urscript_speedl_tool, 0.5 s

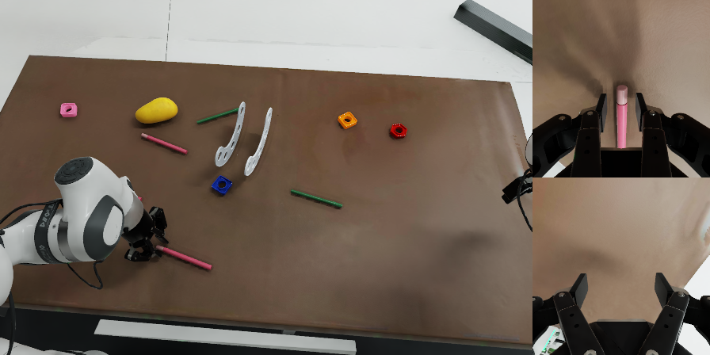R 584 771 388, 0 100 0, 93 0 37, 76. L -253 909 306, 22 97 -8, 35 0 94, 34. Camera 929, 1 87 48, 100 -1 0

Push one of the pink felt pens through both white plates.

speedl(in_tool([0.000, 0.000, 0.000, 0.00, 0.00, 0.00]), a=5) # right
rq_move(31) # right
speedl(in_tool([-0.002, 0.000, 0.000, 0.01, 0.01, 0.00]), a=5) # left
rq_move(159) # left
